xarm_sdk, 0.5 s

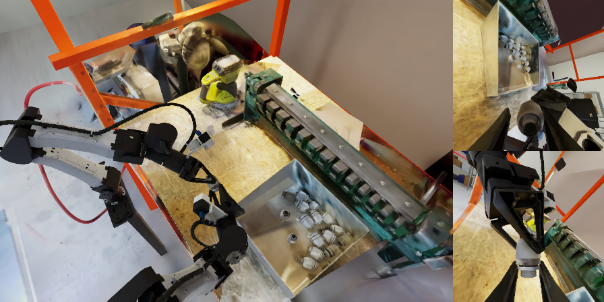R 283 -20 205, 28 96 -1, 79 -23 57, 31. L 283 14 216, 59 -71 -39, -12 -56 82, 46. Camera 137 -301 875, 30 47 -83, 85 -52 1
right.set_servo_cartesian([283.3, -19.8, 204.7, 91.0, -55.3, 162.6])
right.set_gripper_position(279)
left.set_servo_cartesian([283.4, 13.7, 215.9, 115.5, -24.1, 28.6])
left.set_gripper_position(419)

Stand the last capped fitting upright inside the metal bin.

right.set_servo_cartesian([283.2, -19.8, 204.6, 91.0, -55.3, 162.7])
right.set_gripper_position(0)
left.set_servo_cartesian([280.6, 11.6, 216.3, 115.2, -24.4, 27.1])
left.set_gripper_position(429)
